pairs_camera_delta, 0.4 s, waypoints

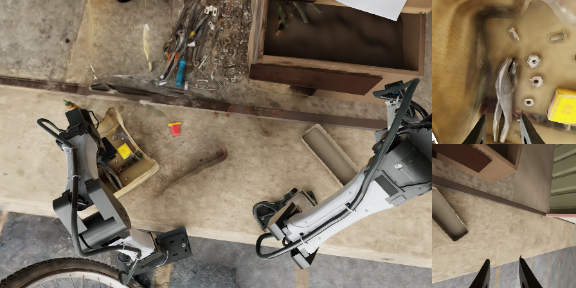R 406 -20 605, 56 -22 80, 77 -20 -60, 30. L -370 61 936, -18 34 92, 72 -59 36, 35. Camera 972, 0 -28 -96

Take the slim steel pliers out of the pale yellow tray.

R: position x=+0 y=+0 z=+0 grip=-1 | L: position x=-3 y=+11 z=+31 rotation rx=-0.4 ry=+0.2 rz=+0.1 grip=-1
